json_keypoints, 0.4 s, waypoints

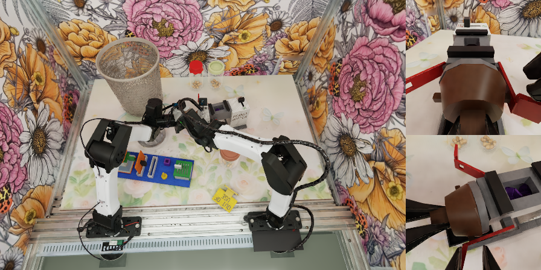R 368 -49 146, 74 -7 -67, -6 -100 4, 23. L 420 -6 108, 23 -95 -22, -97 -23 -1, 22. Camera -155 -19 937, 51 -2 -86, -4 -100 0
{"right": {"points": [278.7, -39.9, 226.0, 369.2, -27.2, 145.3, 366.5, -69.9, 146.9]}, "left": {"points": [392.9, 108.0, 134.1, 399.7, -10.8, 107.7, 440.7, -1.0, 108.1]}}

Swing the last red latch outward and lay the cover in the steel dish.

{"right": {"points": [286.0, -33.7, 206.2, 370.5, -16.3, 120.2, 368.6, -58.4, 120.2]}, "left": {"points": [392.9, 107.9, 134.1, 403.5, -9.9, 107.7, 436.9, -2.0, 108.1]}}
